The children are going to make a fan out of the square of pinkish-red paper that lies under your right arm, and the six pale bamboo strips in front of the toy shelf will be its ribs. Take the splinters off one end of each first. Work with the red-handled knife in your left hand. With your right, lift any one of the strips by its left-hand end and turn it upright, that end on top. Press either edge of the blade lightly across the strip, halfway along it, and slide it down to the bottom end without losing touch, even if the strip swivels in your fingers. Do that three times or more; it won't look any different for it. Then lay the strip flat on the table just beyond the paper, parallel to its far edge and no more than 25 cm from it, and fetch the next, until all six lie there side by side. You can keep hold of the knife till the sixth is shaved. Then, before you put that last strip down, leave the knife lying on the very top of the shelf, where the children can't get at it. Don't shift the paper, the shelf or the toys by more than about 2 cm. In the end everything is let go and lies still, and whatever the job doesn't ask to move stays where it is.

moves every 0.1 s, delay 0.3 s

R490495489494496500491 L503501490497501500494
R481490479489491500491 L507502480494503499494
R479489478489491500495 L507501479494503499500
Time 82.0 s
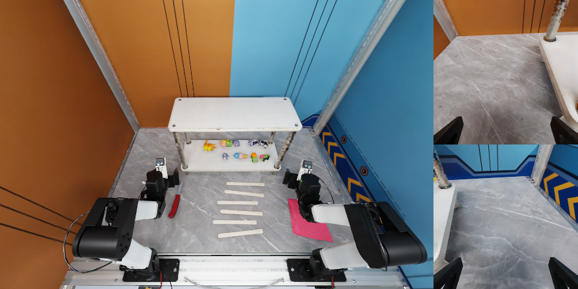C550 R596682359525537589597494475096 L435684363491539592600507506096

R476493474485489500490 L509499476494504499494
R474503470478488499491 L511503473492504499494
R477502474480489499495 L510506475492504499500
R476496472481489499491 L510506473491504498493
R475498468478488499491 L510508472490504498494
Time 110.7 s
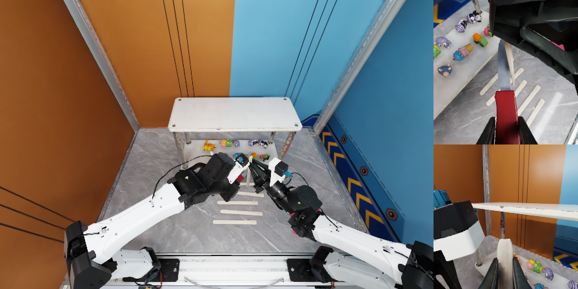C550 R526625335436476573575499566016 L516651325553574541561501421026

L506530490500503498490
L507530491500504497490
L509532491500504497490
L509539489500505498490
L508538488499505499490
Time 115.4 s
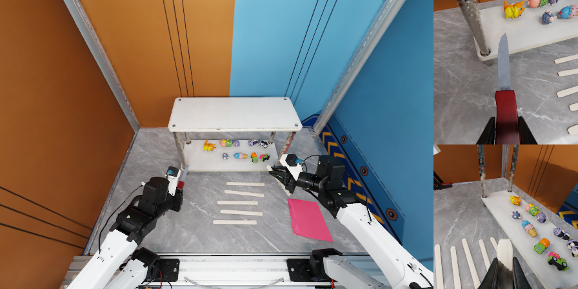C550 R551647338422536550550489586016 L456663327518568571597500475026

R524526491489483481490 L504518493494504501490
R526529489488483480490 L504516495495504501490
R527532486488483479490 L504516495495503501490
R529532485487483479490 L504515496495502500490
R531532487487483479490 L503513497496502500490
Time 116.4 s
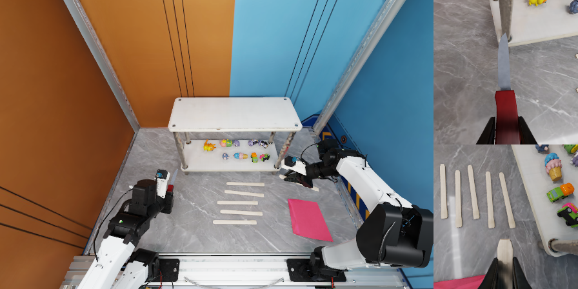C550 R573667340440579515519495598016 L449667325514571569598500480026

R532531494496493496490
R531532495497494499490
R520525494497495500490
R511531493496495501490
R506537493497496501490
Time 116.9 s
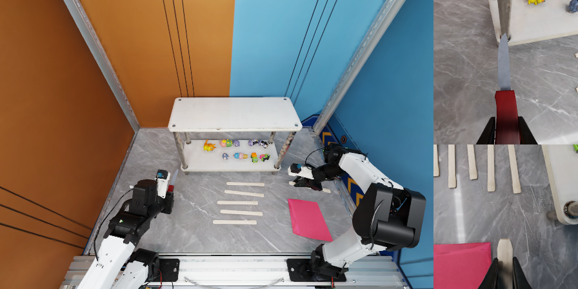C550 R588679340448585509514498599016 L450667324514571569598500480026

R505545493497496502490
R504535494497497502490
R502528497498498501490
R498523498
R496522495497498502490
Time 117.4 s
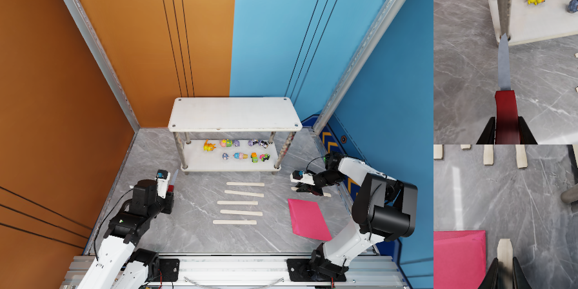C550 R592692338448585506511500599016 L450667324514571569598500480026

R496522493496498502490
R497519493495498502514
R497516493495498502511
R497512493495498502508
R497507492495499503500
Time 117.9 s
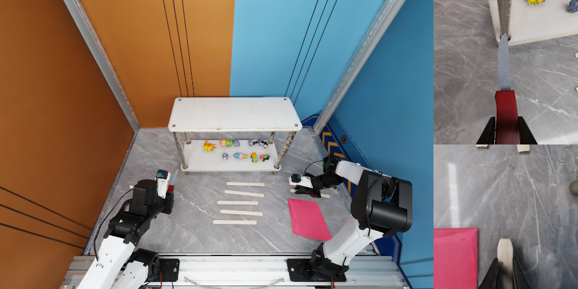C550 R592697340449586508511497599017 L450667324514571569598500480026

R496506490495499503500
R496505490495498503500
R495505490495498503500
R496496490495499502500
R497488491495499501500
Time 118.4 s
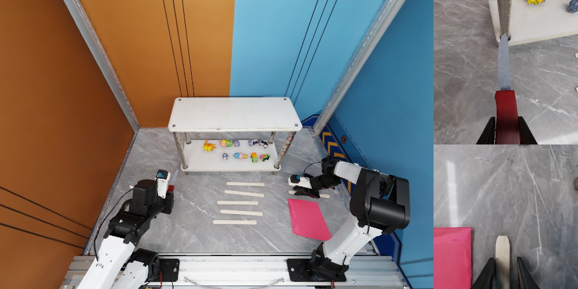C550 R593699340449586508511496599026 L450667324514571569598500480026

R499482493496500500500
R501478498
R502476503
R502475504
R502475504503500499500
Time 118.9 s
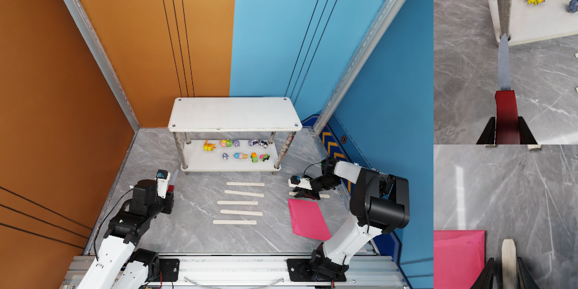C550 R591698337447584502510504599026 L450667324514571569598500480026

R502475504504500499500
R502475505504500499500
R501476505504500499500
R501478506504500499500
R501481505505500499500
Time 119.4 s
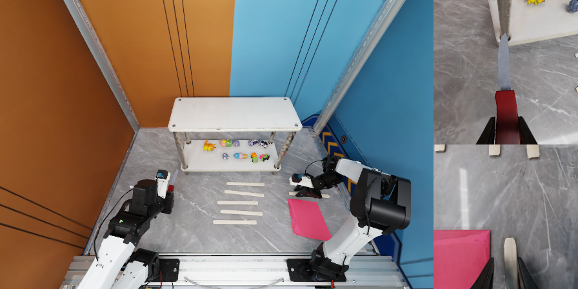C550 R591694337446584501509505599026 L450667324514571569598500480026

R502483505505500498500
R502484505505500498500
R502485505505500499500
R502485505504501499500
R502487505504500499500
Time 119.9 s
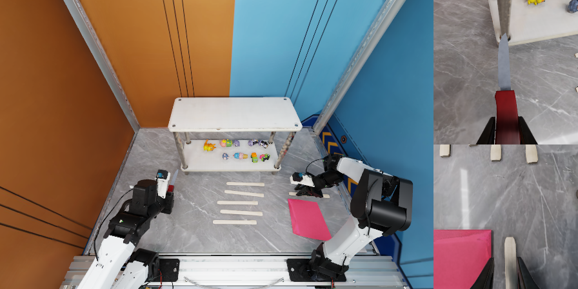C550 R591692337446584501509505599026 L450667324514571569598500480026

R501491504
R500497502
hold
hold
hold
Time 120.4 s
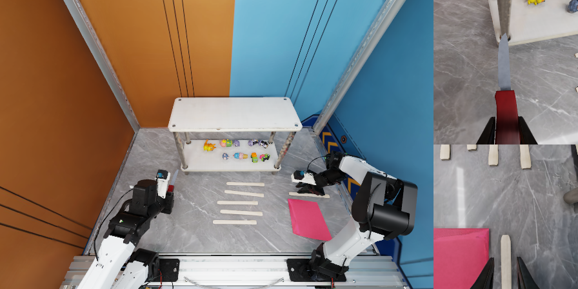C550 R592688338447585504509501600026 L450667324514571569598500480026

R486497496500500498500
R472493491500500495500
R462491486500500493500
R459491484499501492500
R463495486498503492500
R465498487497504491500
R464499487497505491500
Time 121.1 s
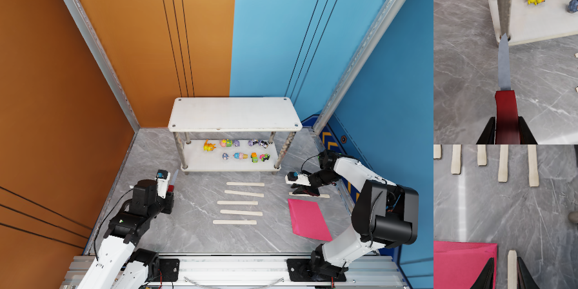C550 R581683334451587503504499600026 L450667324514571569598500480026

R464499488498505490500
R465500488499506490500
R465501489499506490505
R465502489499507490505
R465503490500507490500
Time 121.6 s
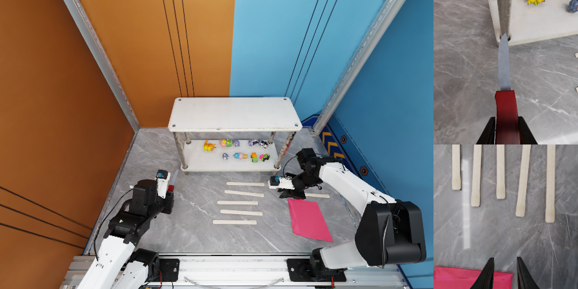C550 R563680327460592500500500600026 L450667324514571569598500480026

R464502492501507491500
R463501495502507491500
R462499498504507492500
R460501499504507492500
R460506498502507491500
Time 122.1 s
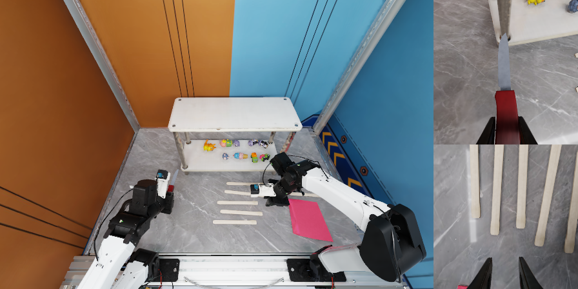C550 R547680319471596496498504600030 L450667324514571569598500480026

R459509498502506491500
R459510497502506491500
R460510495503506491500
R460510494502506491500
R460511494502506491500
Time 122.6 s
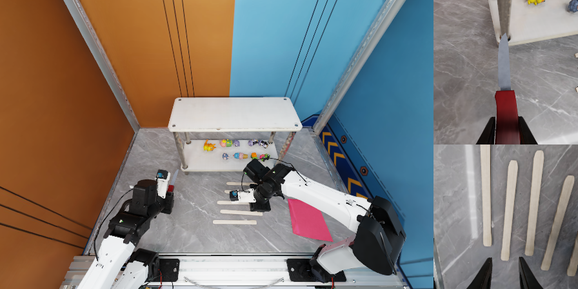C550 R530680314481598497497503600030 L450667324514571569598500480026

R460513494502505491500
R464514494502505492500
R475512497502505494500
R480511498502505494506
R482510499503504495506
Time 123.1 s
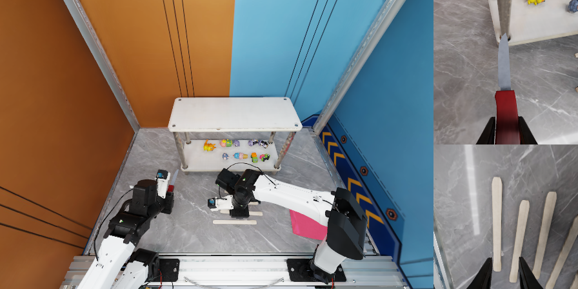C550 R513682309491600497497503600030 L450667324514571569598500480026

R480510498503503495500
R482511498502502495500
R485510499502503496500
R488510501502503497500
R490510500502502497500
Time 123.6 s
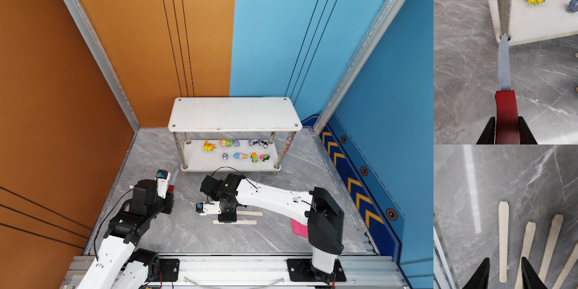C550 R506684306497600498498502600035 L450667324514571569598500480026

R490510500502502497500
R489510501502502497500
R489510501502502497500
R492509502502502498500
R494509502502501498500
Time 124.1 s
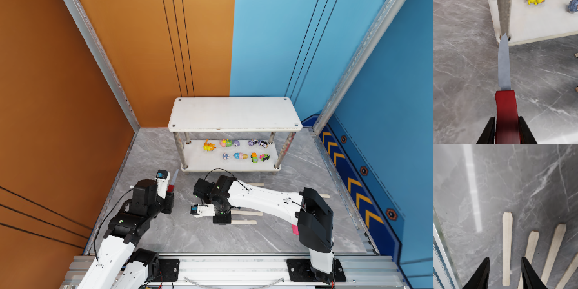C550 R502685305499600497499503600035 L450667324514571569598500480026

R497508502
R496508503
R496508503
R495509503
R496508503
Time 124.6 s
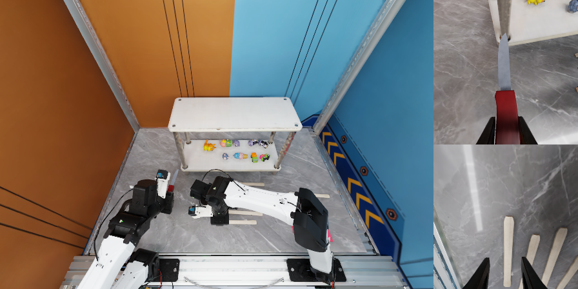C550 R501685304500600497499503600035 L450667324514571569598500480026

R496505503
R496501503
R497499502
R498499501
hold
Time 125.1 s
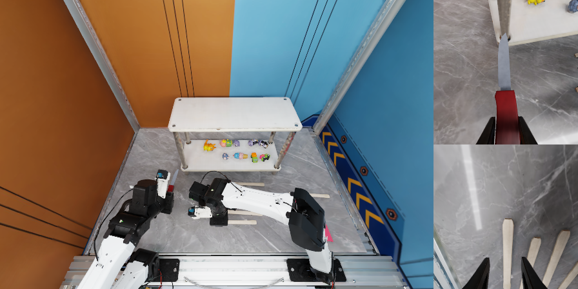C550 R501687305502600499500501600035 L450667324514571569598500480026

hold
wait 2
R501512499
R503525499
R504534499
R505537498
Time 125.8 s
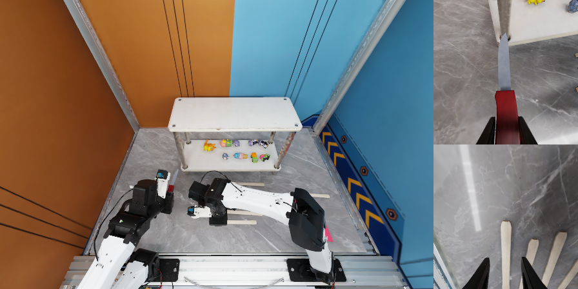C550 R500687306501600500500500600035 L450667324514571569598500480026

R502532500
R501528500
R502523499
R503520499
R504518498
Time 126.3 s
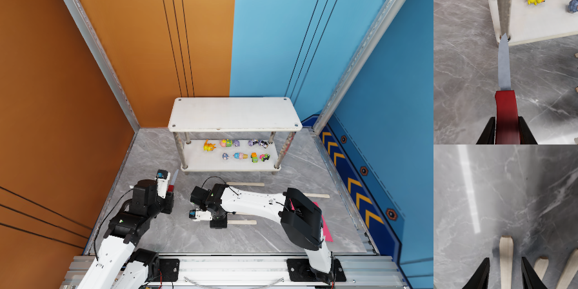C550 R500698305501600500500500600035 L450667324514571569598500480026

R505519498
R506519498499500499464
R505519498499500499464
R507519493497500498485
R509519492496500497485
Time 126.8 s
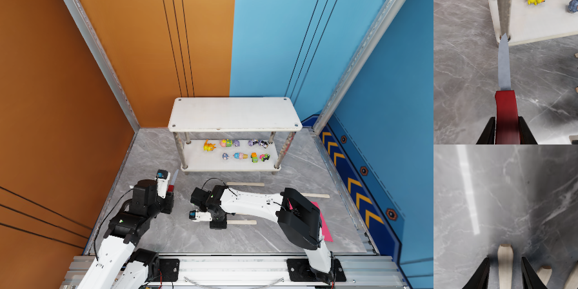C550 R499699307499600502500498600016 L450667324514571569598500480026

R508519492496500497485
R508504493496499497490
R507489493496499497490
R505475494496499497490
R508464500500502505490
R512460505503505512490
R519458507505508516490 L510498501500503500490
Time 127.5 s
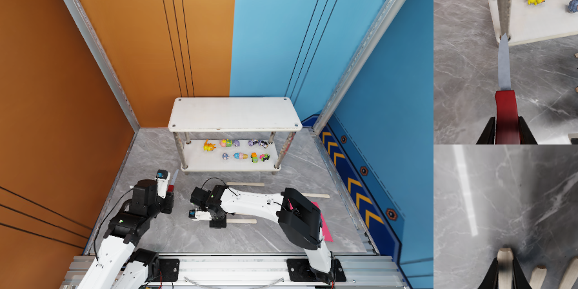C550 R499697307500600502501498600016 L450667324514571569598500480026

R516455513508510521490 L520496502500506500490
R511457517509511523490 L527495503500508500490
R509460517509510523490 L527494504500507500490
R507462517509510524490 L526494505501506500490
R507463517509510524490 L526493505501506500490
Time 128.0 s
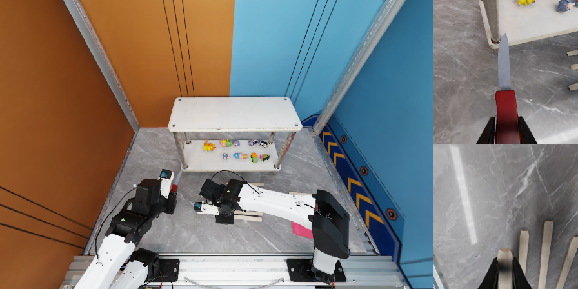C550 R505682309483598510509491599016 L456666325520571567596500471026

R508463517510510525490 L526493505501505500490
R506462518510510525490 L526492505501505500490
R506462518510509525490 L526493506501506500490
R505462519511509526490 L525494505501506500490
R506464519511509526490 L526494505501506500490
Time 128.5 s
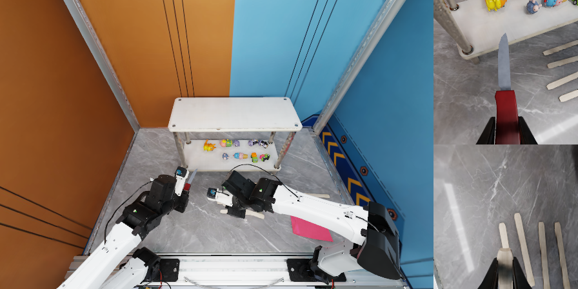C550 R510669315461589525525484596016 L469664326529572563591500459026

R506464519511509526490 L527493505501507500490
R505464519512509526490 L527493505501507500490
R505464519512509527490 L527493505501507500490
R506465519513509527490 L528494504501507500490
R506465520513510528490 L529494504500508500490
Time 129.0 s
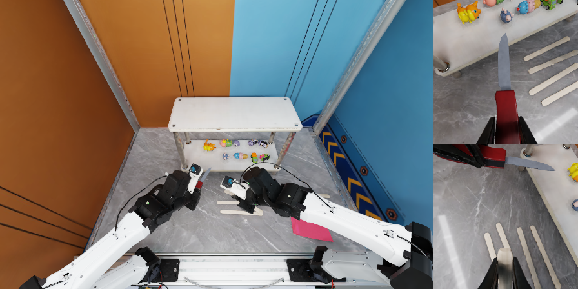C550 R515658321444572541541482589016 L481661327536572559586500449026

R506465520513510528490 L529495504500508500490
R507465520514509528490 L529494504500509500490
R508465520515509529490 L530495503501510500490
R509465519515509529490 L530495502501510501490
R508466518515509528490 L529496502500510501490
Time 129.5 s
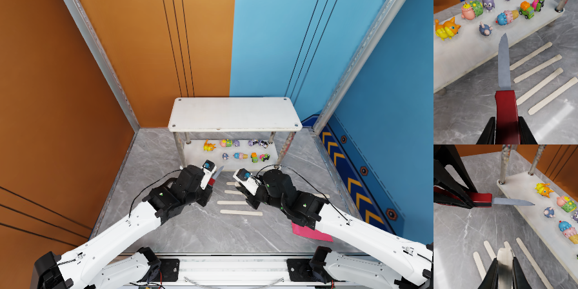C550 R519652327434550556557485581016 L492659329542572556580500440026

R508466516515508526490 L525497501500509501490
R508467514514507523490 L520498501500508500490
R507470510512505518490 L513500499500506500490
R507473508511505516490 L511501499500505501490
R507479507510505514490 L511501499500505501490
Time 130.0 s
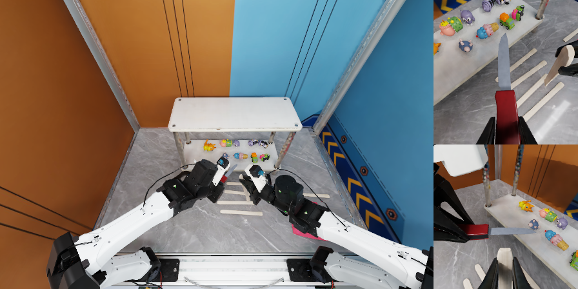C550 R522649332431527567568493573016 L503656330548571551573500432026

R509485507508505513490 L512501500500505501490
R509487508508505512490 L511501500499505501490
R510486508508505512490 L510501500499504501490
R510486507508505511490 L510501499499504501490
R509486505507505510490 L508503498499504501490
